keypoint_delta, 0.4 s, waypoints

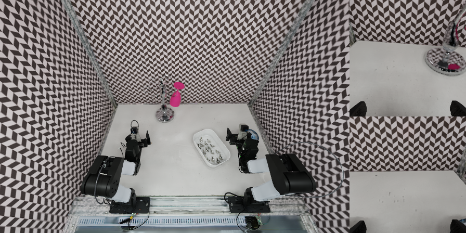R 369 737 493, 1 13 99, 100 -1 -1, 89. L -222 753 482, -3 21 98, 100 -6 5, 89. Camera 885, -1 78 63, 100 1 0

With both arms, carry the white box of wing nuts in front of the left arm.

R501479496482546476464548500 L578476481476535497497544478
